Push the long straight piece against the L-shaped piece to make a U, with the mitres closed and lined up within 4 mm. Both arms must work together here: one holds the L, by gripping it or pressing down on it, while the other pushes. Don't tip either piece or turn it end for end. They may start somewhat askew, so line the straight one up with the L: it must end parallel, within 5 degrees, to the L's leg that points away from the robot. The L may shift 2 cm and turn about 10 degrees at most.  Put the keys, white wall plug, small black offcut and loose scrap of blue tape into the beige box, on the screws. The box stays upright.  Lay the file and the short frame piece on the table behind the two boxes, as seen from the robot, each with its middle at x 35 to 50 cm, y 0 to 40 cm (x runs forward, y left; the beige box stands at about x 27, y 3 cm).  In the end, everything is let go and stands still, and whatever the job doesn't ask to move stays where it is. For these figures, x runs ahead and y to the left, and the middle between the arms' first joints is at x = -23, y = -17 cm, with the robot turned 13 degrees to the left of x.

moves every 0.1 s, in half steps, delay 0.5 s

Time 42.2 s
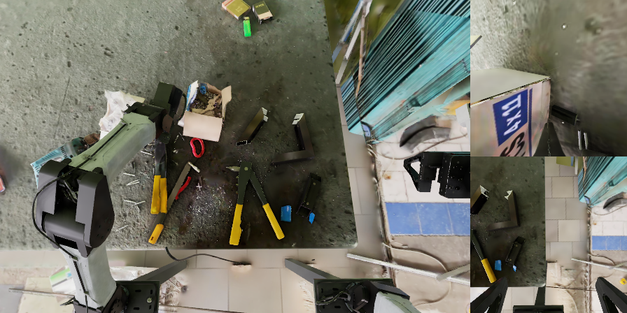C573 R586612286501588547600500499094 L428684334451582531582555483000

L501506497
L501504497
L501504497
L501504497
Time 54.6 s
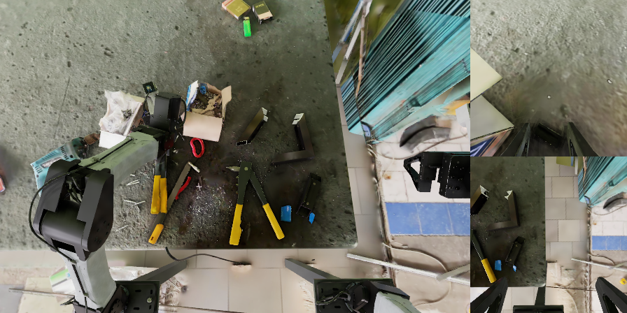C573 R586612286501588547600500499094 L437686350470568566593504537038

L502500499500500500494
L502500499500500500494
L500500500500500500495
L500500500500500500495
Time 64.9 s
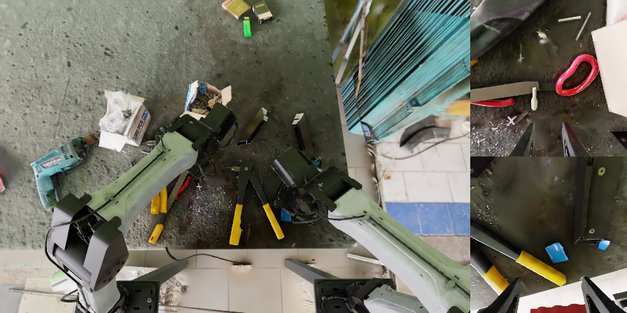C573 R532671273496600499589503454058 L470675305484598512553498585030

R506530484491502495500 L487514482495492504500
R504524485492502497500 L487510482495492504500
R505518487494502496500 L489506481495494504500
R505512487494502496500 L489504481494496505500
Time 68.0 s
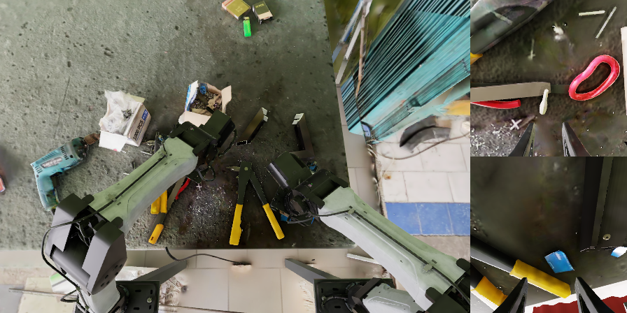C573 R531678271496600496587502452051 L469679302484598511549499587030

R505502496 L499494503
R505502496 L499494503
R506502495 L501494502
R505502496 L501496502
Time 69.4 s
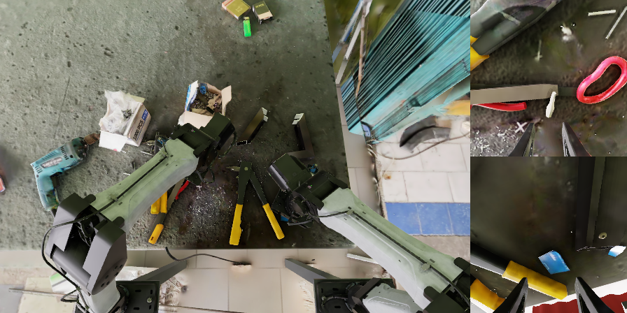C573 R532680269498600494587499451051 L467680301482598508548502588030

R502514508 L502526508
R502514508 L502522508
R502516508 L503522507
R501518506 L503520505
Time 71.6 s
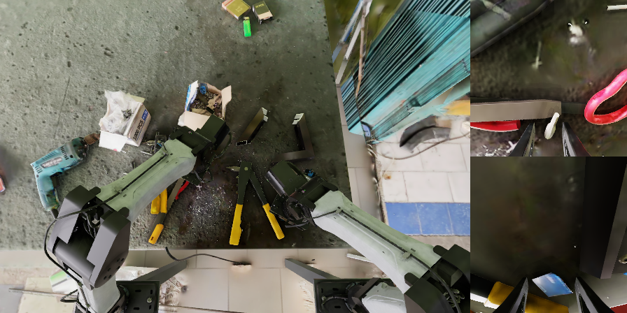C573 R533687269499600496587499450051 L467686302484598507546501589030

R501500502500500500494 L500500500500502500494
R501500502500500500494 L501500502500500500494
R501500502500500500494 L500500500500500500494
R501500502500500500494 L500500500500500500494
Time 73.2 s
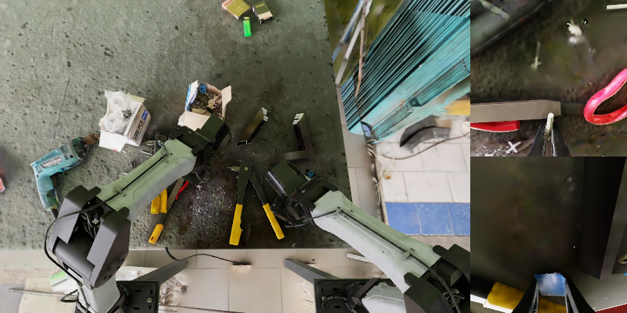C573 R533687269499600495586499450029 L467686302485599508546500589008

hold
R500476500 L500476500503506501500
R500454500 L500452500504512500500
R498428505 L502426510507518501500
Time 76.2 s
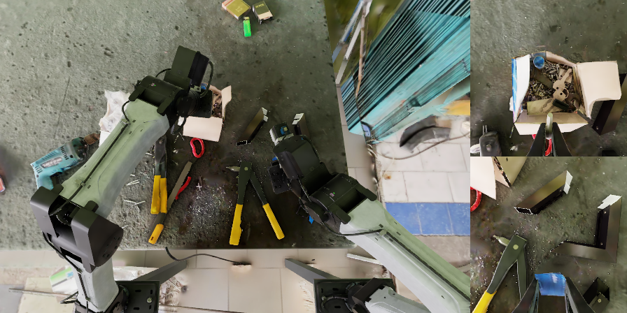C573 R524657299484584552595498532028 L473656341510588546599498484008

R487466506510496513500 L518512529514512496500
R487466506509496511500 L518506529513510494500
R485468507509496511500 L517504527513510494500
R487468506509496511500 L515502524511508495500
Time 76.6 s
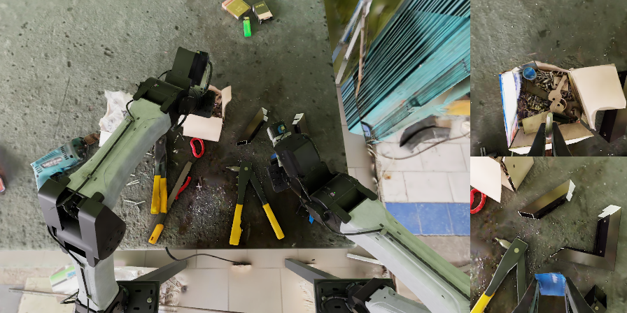C573 R523656300482583554593496536028 L475660345515587548596499472008

R487466506509496511500 L515502522511508495500
R487466506509496511500 L515502522511508495500
R487468506509496511500 L515504522511508495500
R487468506509496511500 L514508525511508495500
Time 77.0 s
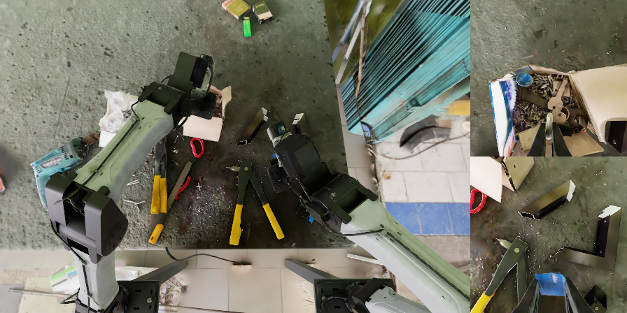C573 R523656300482582554593496537028 L476664346517586548594500467008

R487468506509496511500 L513504523511506495500
R487468506509496511500 L514498520509504496500
R487468506509496511500 L512494516509502496500
R488470508509496511500 L513494514506502495500
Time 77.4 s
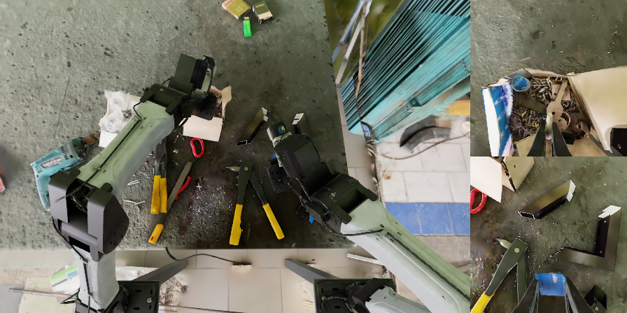C573 R523656300482582554593496537028 L476666347518585549593501464008

R490478507508498507500 L512494512506502495500
R494490505504498505500 L512494512506502495500
R496496502 L510494513506502495500
R496498502 L510494513506502495500
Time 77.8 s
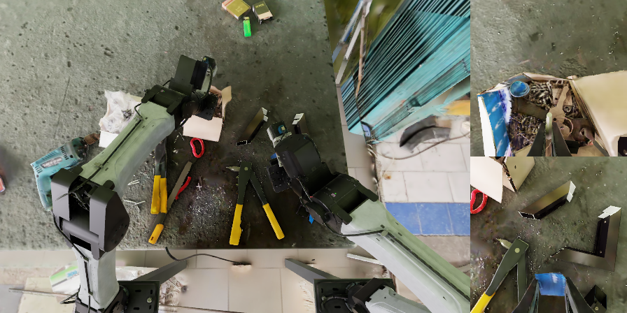C573 R523655300481582554593497537028 L476668349519585550593501462008

L510494513506502495500
L510494513507502497500
L512494512507502497500
L509494511507502497500
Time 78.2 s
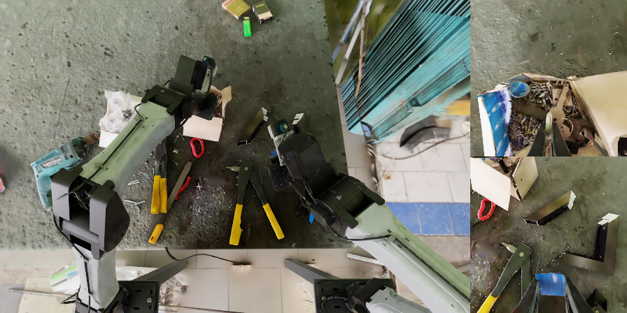C573 R522652301478579557593499538028 L476668349519585550593501462008

L509494509505502497500
L509494509505502496500
L508494507
L508494507
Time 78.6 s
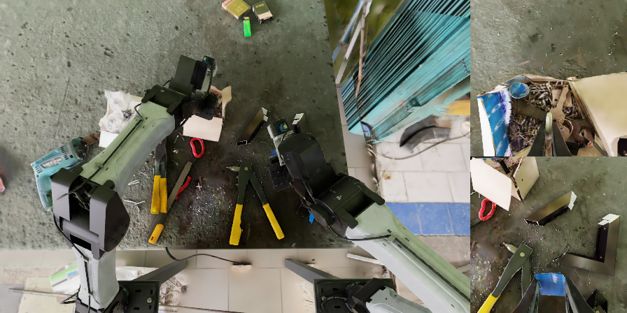C573 R521652301478579557593499538028 L477668349520584550592501462008

L508494507
L508494507
L508494507
L508496507
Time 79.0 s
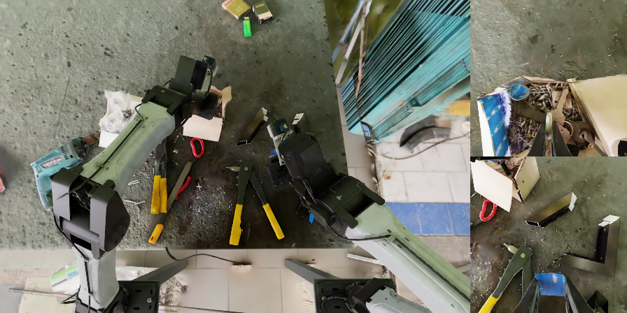C573 R521652301477579557592499538028 L477668349520584551592501462008

L505496506
L503498503
hold
hold
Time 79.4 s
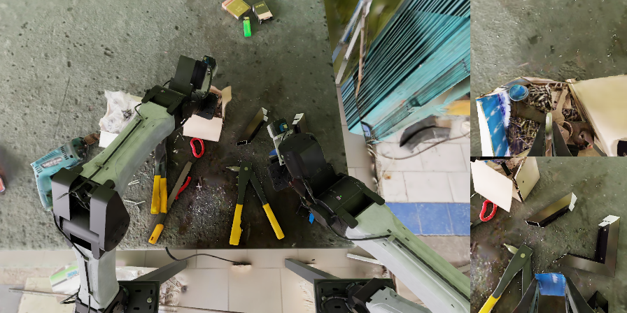C573 R521652301477579557592499538028 L477667349521584551592501461008

L503498501501500502516
L501498502501500502516
L501498502501500502510
L503496501
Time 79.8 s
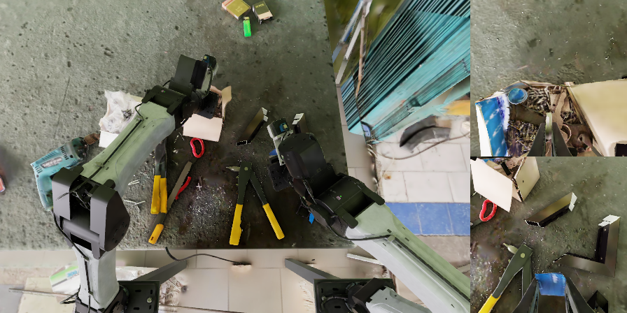C573 R521652301477579557592499538028 L478667350522583551592500461008

L503496501
L503494501
L499474494
L496454486
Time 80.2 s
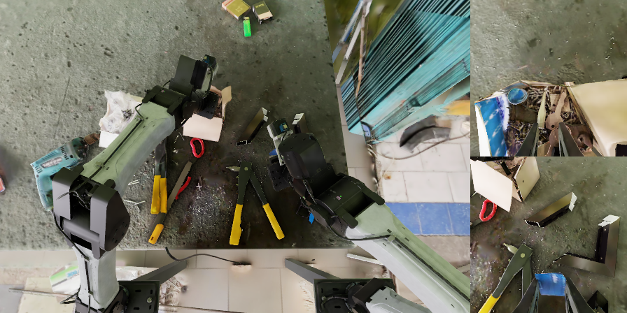C573 R521652301477579557592499538028 L478667350522583551592500461023

L491428476
L487402466
L481384449507500497500
L475378437510500498500
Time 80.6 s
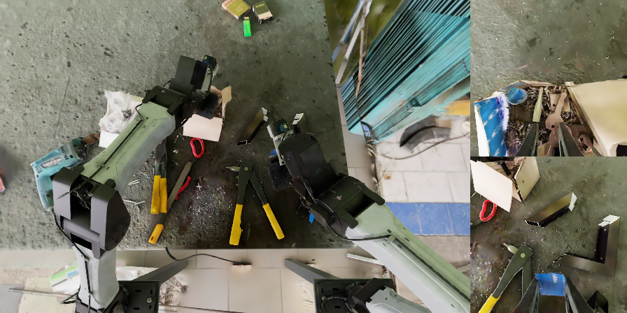C573 R521652301477579557592499538028 L478668350521583551592500461023

L478402442508500498500
L475432437506500499500
L473462427
L467476409
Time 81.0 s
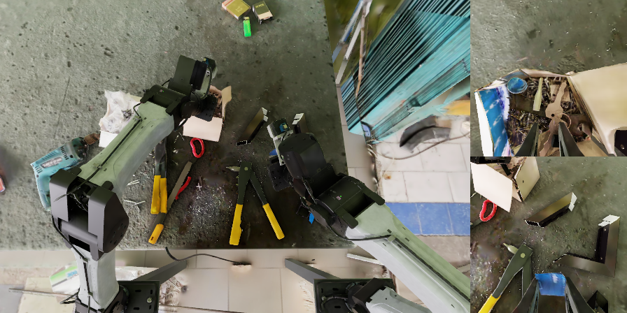C573 R521652301477579557592499538028 L476666347520585548592500461023

L480460443507500497500
R492498510 L485452452513500494500
R486496522 L486458449515500495500
R478494534499502503500 L475476426510500498500
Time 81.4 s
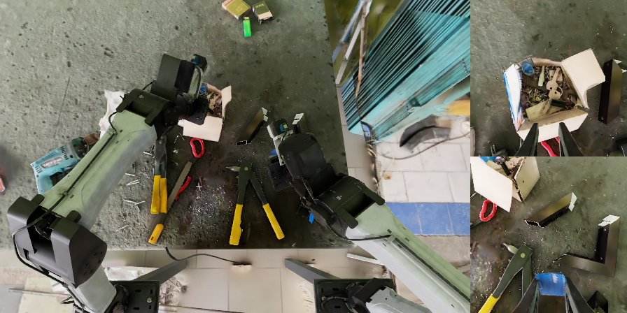C573 R521652301477579557592499538028 L472655338521584550592500461023

R477494532 L484470446512500497500
R469498538497502503500 L485468452513498494508
R461500540496504506500 L483476448513498494508
R450500549495504509500 L476488429509500496505
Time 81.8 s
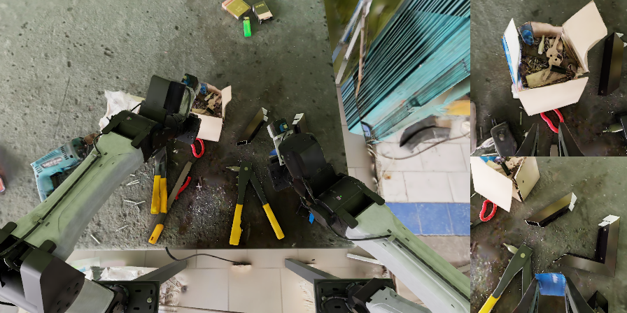C573 R521652301477579557592499538028 L467656326520586548592500461023

R462502537494504507500 L486480449509500496500
R455502541495506509500 L487478453511500495500
R445504547493506510500 L486484449511498495500
R430506559492508512500 L478498429509498496500
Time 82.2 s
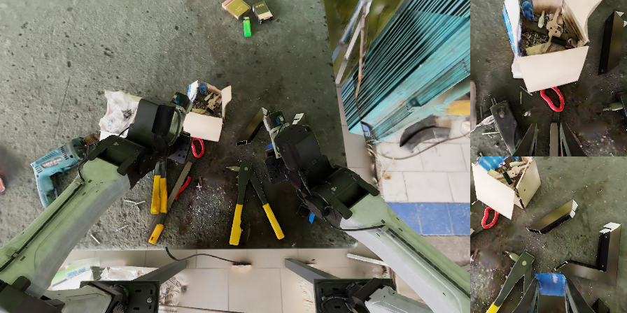C573 R518650306476578558593500538028 L463658315520585548592500461028

R444510541492506510500 L485488448509498496500
R443514535490506511500 L486486451511498495508
R437512536488506512500 L483490448509498496508
R422510551490508516500 L474502430507498497500
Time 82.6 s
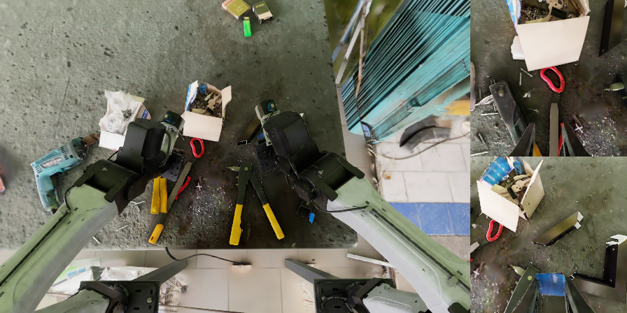C573 R513649312475578558593503536028 L458660305520585548592500461030

R439514535490506511500 L481494449507498497500
R441520529488506512500 L483496448507496497500
R438522533488506512500 L480502443505496497500
R425518548489506514500 L473510427
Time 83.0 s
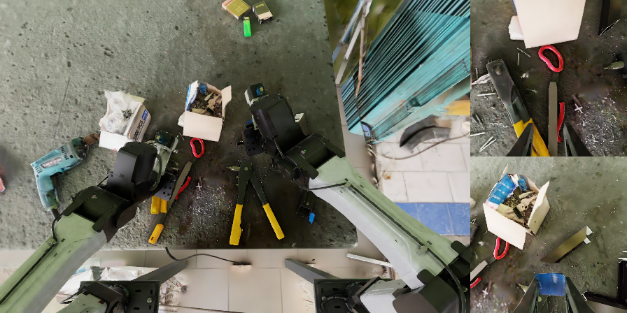C573 R505649321472577558594509533028 L455662295521585549592500460035

R440522532489506509500 L478502446
R444526526487506510500 L475504446503496501508
R445526523485506511500 L472514438501496502508
R438522533486506513500 L466520426501496502505
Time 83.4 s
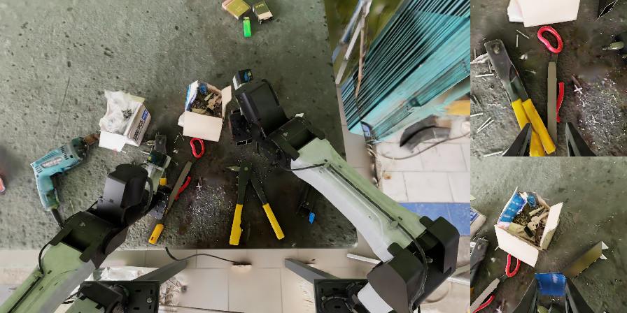C573 R497648329469576557594516530028 L451664285522584550592500460037

R441528529486504509500 L466520426
R446534522486504504500 L468520431
R459548510487502501500 L471522441497494503500
R468562502487502500500 L475524450495494504500
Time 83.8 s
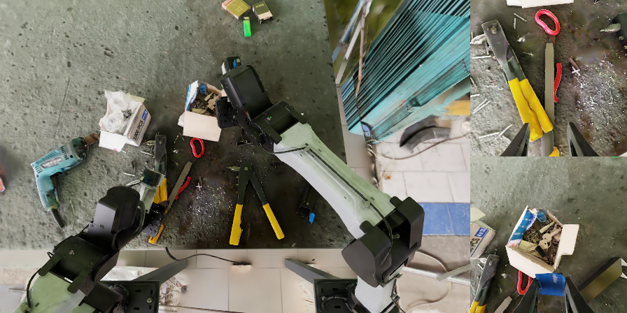C573 R489648336465574557593523528028 L448666275523583551592499460042

R477572497487502500500 L477524460497494503500
R478574501489502501500 L479528464497494503500
R476568505492502502500 L484530479499494503500
R475566507495502503500 L491530495499494503500
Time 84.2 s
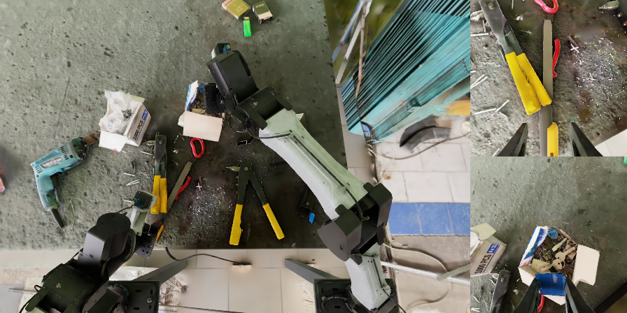C573 R481647344462572558592529525028 L444669265524581553591499459044

R476560505 L493520503499494503500
R478564504 L497504508504494500500
R479562503494500501500 L499490512508496498500
R478562501495500503500 L500488509508496498500
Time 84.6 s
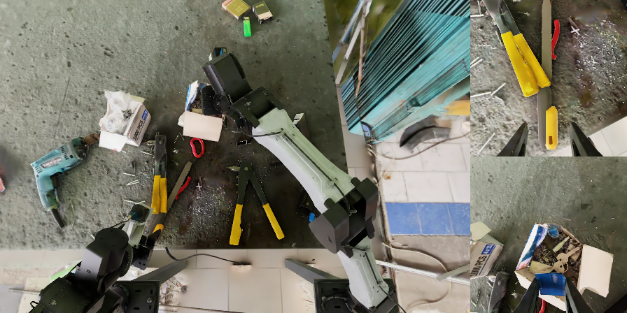C573 R480653344462575555593529523028 L442673259524582552591499459044

R480560500494500501500 L497490508506496499500
R480558500494500501500 L499490507506496499500
R481556502 L497490508506496499500
R481554502 L499490507506496499500
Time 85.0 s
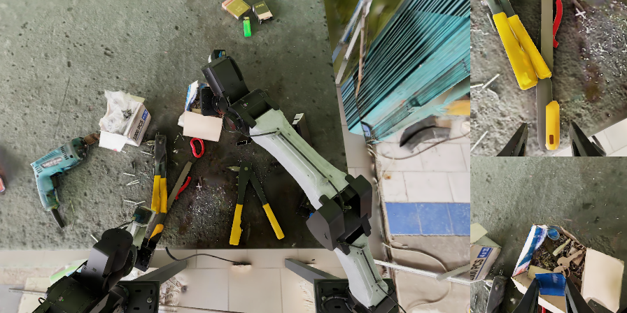C573 R479656346462574555592530523028 L441678257522584549592500460044

R481554502 L497490508506496499500
R483550501494502501500 L498490505506496499500
R485548500494502501500 L496490506506496499500
R486544498494502501500 L498492505506496499500
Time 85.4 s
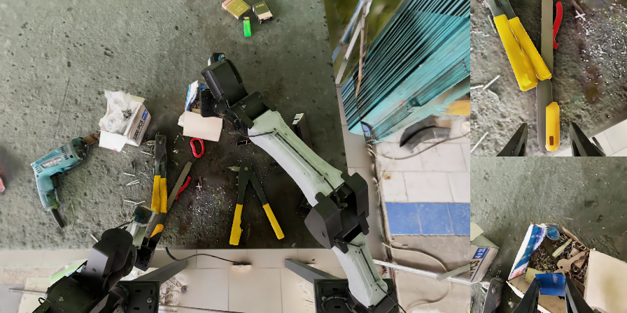C573 R478659346462574555592531523028 L441678257522584550592500460044

R486536498 L496490506506496499500
R486534498 L498492505506496499500
R486536498 L496492506506496499500
R486536498 L498490505506496499500
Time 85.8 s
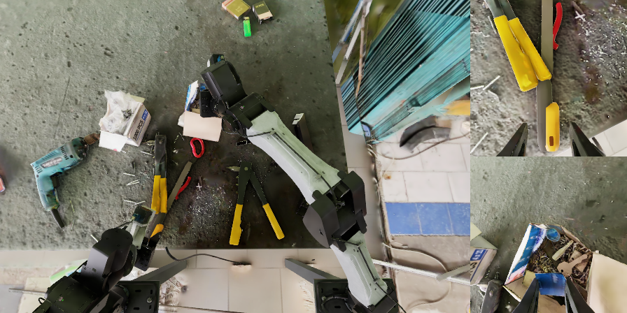C573 R477661347461574555592531523028 L441678258522584550592500460044

R486536498 L496490506506496499500
R486536498 L498490505506496499500
R486536498 L496490506506496499500
R486536498 L498490505506496499500
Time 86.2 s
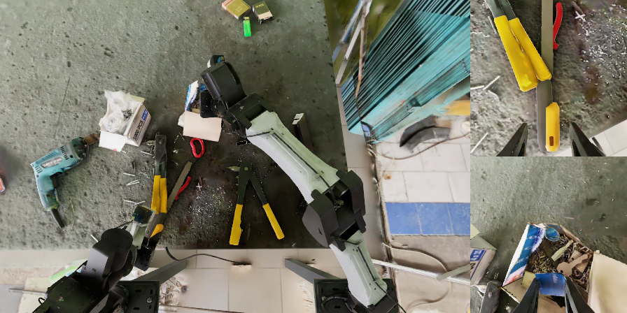C573 R477662347461574555592532522028 L441678258522584550592500460044

R488530497 L496490506506496499500
R489516496 L498490505506496499500
R490514493 L496490506506496499500
R490514493 L498490505506496499500
R490514493 L496490506506496499500
R490516493 L498490505506496499500
R490514493 L496492506506496499500
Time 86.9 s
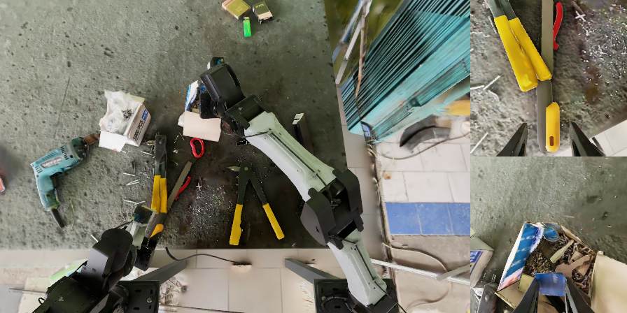C573 R477664347461574555592532521028 L441678258522584550592500460044

R493514494 L498492505506496499500
R495514494 L496490506506496499500
R495514494 L498490505506496499500
R495514494 L496490506506496499500
R495514494 L498490505506496499500
R495514494 L500500509506496499506
R495514494 L502512510504496500506
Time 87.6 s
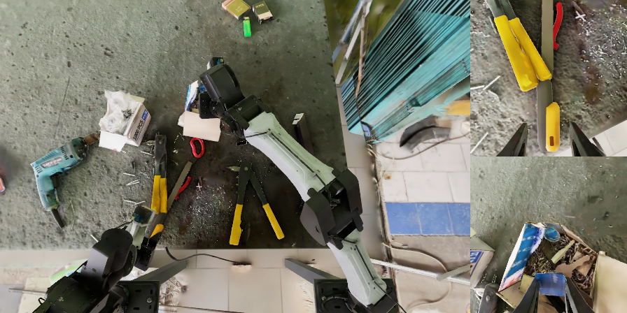C573 R476665347461574555592533521028 L441678258522584550592500460045

R496514495 L503518512504494500500
R496514495 L504520514504494500500
R497514495 L503506516508494498500
R497514493 L502500519509494496500
R497514495 L504498518509494496500
R497514495 L503502516507496497500
R497514495 L502506514506496499500
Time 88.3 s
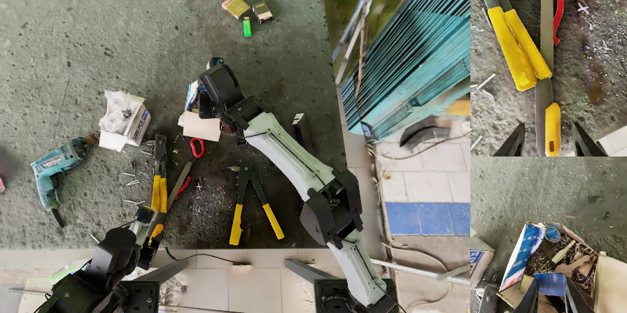C573 R476665347461574555592533521028 L441681257521585549592500460050

R499514494 L502506514508496498500
R499514494 L503506516507496497500
R499514494 L502500514507496497500
R499514494 L502492514507496497500
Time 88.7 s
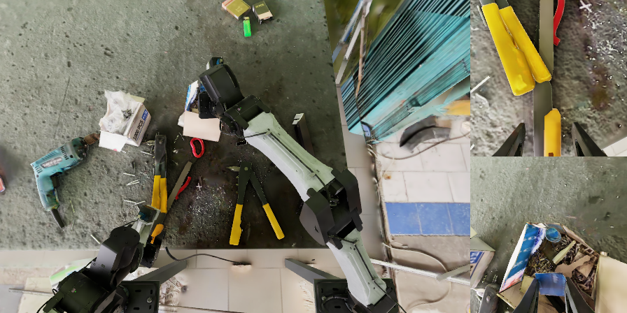C573 R476665347461574555592533521028 L442683259522584550592500460050

R499514494 L501492511505496497500
R499514494 L499492507505496497500
R499512494 L499492507504496498500
R499514494 L498492505504496498500
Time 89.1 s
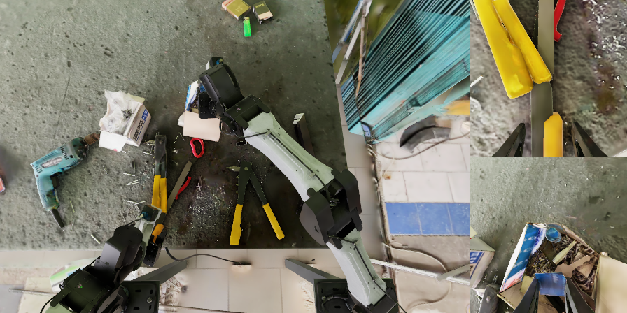C573 R476665348461574555592533521028 L442686259522584549592500460050

R499514494 L498492505504496498500
R499514494 L499492507505496497500
R499514494 L498492505504496498500
R499514494 L498492505504496498500
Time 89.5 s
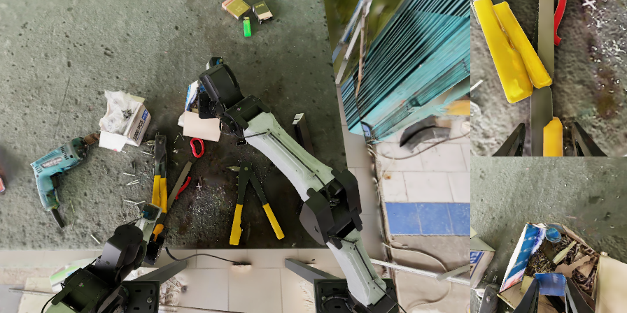C573 R476665348461574555592533521028 L443686260522584550592500460050

R499512494 L498492505504496498500
R499512494 L498492505504496498500
R499512494 L498492505504496498500
R499512494497498497514 L498492505504496498460
R499512494497498497513 L498492505504496498460
R500508496497498499508 L498492505504496500468
R504496500 L498494505504496500474
R508496503 L498494505504498500474
R508496503 L500496504504498500475
R508496503 L500496504
R508496503 L500496504
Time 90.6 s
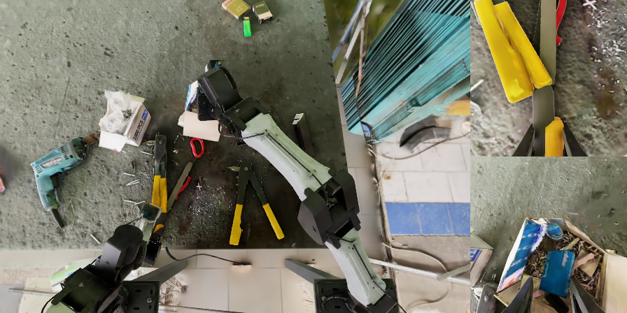C573 R475667346461575553592533522040 L443686260522584550592500460027

R508496503 L500494504
R508496503 L501494506
R508496503 L500496504
R508496503 L500496504
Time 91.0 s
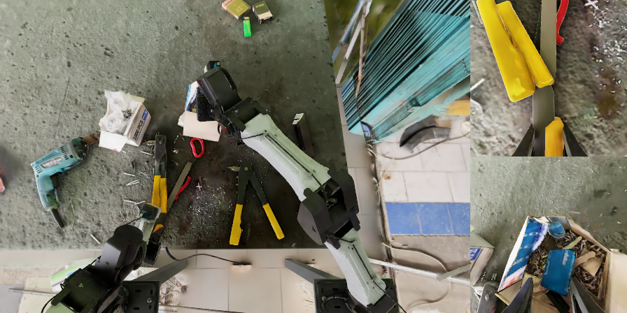C573 R474667346461575553592533522040 L442686260521584551592500461026

R508496503 L501496506
R508496503 L501494506
R505496502 L501494506
R504496500 L501494506
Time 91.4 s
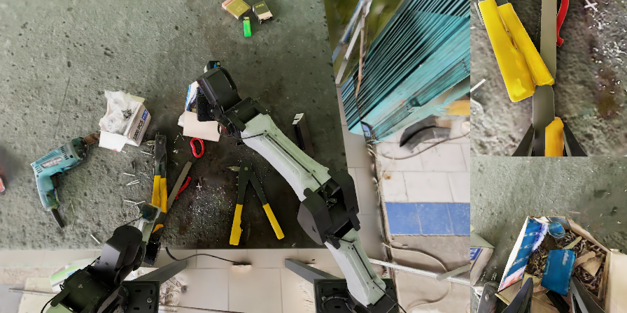C573 R474667346460575553592533522040 L442686260522583551592500461026

R504496500 L501494506
R504496500 L501494506
R504496500 L503494505
R504496500 L503494505
R504496500 L501494506
R502496499 L501494506
R502496499 L503494505
R502496499 L503494505
R502496499 L503494505
R507476492499500498500 L512494501
R511454486497500497500 L522494496
R521430475494500496500 L530492493
R529406467494500496500 L531492495
R544404453492500497500 L526490499501494497490
R555402446492500497500 L526488499501492497490
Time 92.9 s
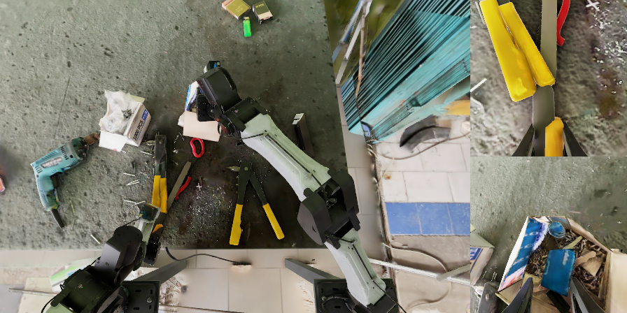C573 R474667346460575553592533522040 L442686260521583552592500462026

R548414456496500500500 L520488500501492497490
R556440463496498500500 L518472501501494497490
R564468466493498499500 L512456503501494497490
R575486463492496497500 L511442506
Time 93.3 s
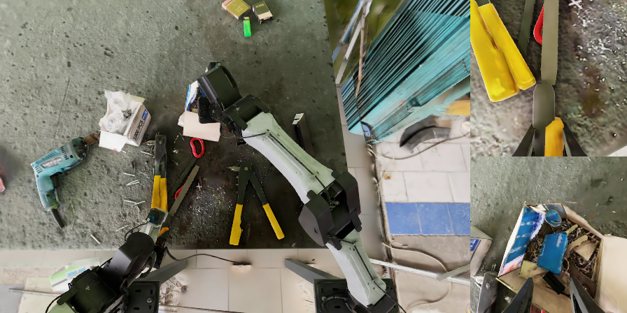C573 R477665342463580547593530521040 L447686258522583551591501459026

R580482478492496497500 L508438507
R579472490493494499500 L502438510
R579466499493492499500 L499440512
R558468497496492500500 L499454507501500502490
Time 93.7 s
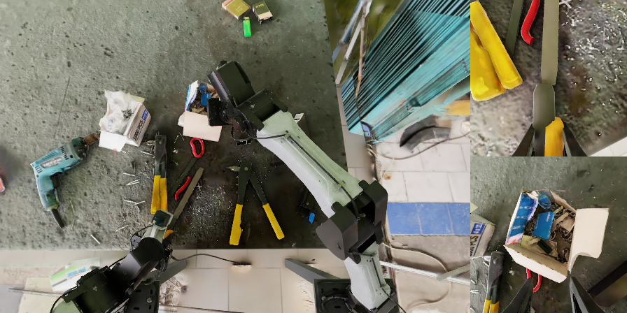C573 R485658334465584541594529518040 L450685256522584551592500460026

R559474495495492498500 L497456517
R564478495492490497500 L494456525500502504490
R574482494489490496500 L500444538
R556478498494492496500 L507452530501508502490
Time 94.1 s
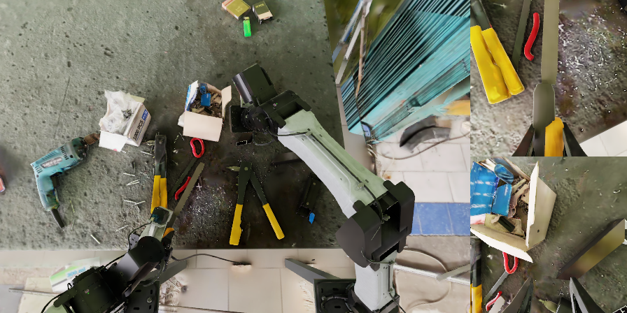C573 R500662330469590532595527515040 L452677258522583551592499461026

R562478505494492496500 L508452536498512501490
R562480506494490496500 L505450544498512501490
R568486508492490497500 L506434561500512500490
R553496506492490497500 L512442550504514498490
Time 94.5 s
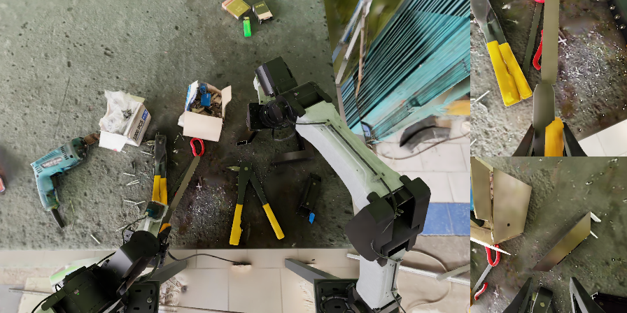C573 R511664330471593524596526513040 L451670261521582553593500464026

R560510505487492495505 L513446551502516499490
R561516503484490494505 L510450555500516500490
R568516504481490493500 L508442571499514498490
R550510499485490496500 L510450555503512497490
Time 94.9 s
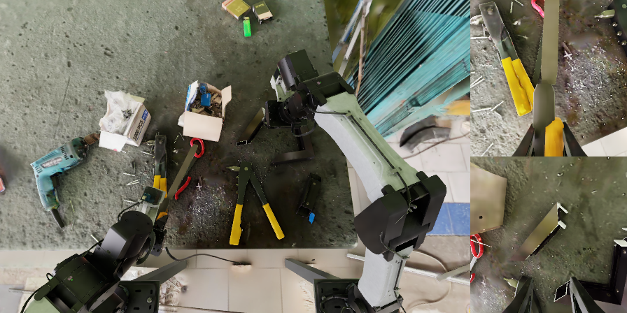C573 R523663330474595518596524513040 L450664268519584551594501465026

R547508498487492495500 L511456557503514497490
R539508493484490494500 L511462561501514497490
R539508498484490494500 L510458579501512497490
R527508496487492495500 L511462563503512497490
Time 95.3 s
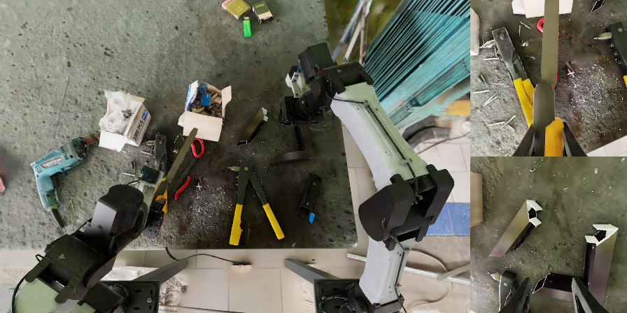C573 R534664331476596511597523512045 L450656278519584551593501463026

R526508490489494496500 L511466563503512497490
R528506489494494496500 L509470568503514497490
R528506498 L508470584503512497490
R522506501 L509476566503510497490
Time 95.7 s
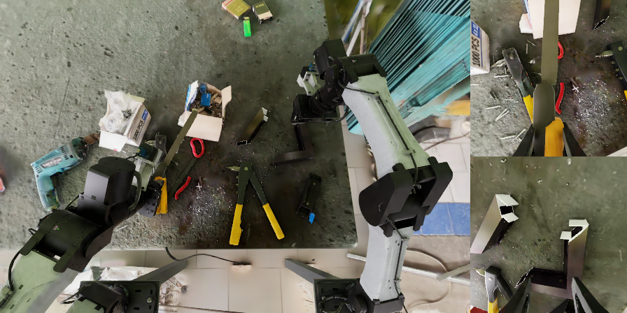C573 R542666332478598504597521511045 L450651288520584550592501462026

R520510500 L510478566503512497490
R520512500 L511480572503512497490
R521512503501496497500 L508480589503512497490
R519506507 L506484570503510497490
